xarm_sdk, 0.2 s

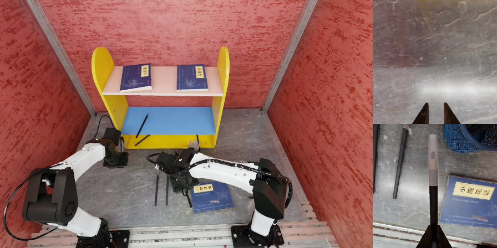R 170 -21 122, 12 0 -99, 29 -96 3, 7. L 309 283 75, 23 0 -97, -1 -100 0, 18. Camera -125 -22 855, 66 -2 -75, -3 -100 0
right.set_servo_cartesian([170.5, -20.8, 122.5, 178.2, -6.5, 16.9])
right.set_gripper_position(64)
left.set_servo_cartesian([309.5, 283.2, 74.8, -179.8, -13.2, -0.4])
left.set_gripper_position(168)

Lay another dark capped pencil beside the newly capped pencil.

right.set_servo_cartesian([190.5, 12.3, 122.4, 179.4, -11.4, 11.2])
right.set_gripper_position(0)
left.set_servo_cartesian([309.3, 283.1, 74.7, -179.8, -13.1, -0.4])
left.set_gripper_position(176)
